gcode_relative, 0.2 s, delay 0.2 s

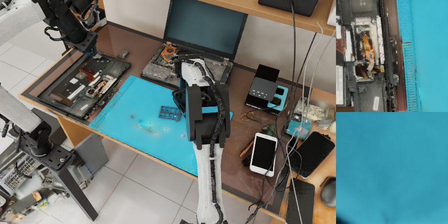R 370 -39 30, -1 0 -100, -49 -87 0, 14. L 288 278 244, 36 0 -93, -3 -100 -2, 17. Camera -178 -288 809, 53 31 -79, 51 -86 0

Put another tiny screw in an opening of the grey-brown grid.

T1 G91 G1 X-0.3 Y-0.1 Z0.4 A0.0 B0.0 C0.0 S14.2
T2 G91 G1 X0.0 Y0.0 Z0.0 A0.0 B0.0 C0.0 S17.8
